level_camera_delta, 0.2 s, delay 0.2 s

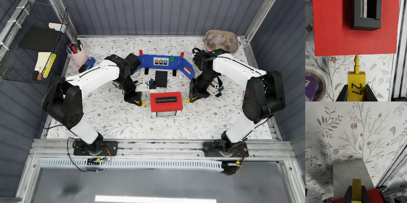R 178 740 407, -32 91 -26, 6 -26 -96, 9. L -72 734 392, 36 91 -22, 7 -26 -96, 21. Camera 840, -1 88 47, 100 1 0

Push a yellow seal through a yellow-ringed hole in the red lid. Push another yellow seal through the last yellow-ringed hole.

R498500499500500499491 L502502500500500501479
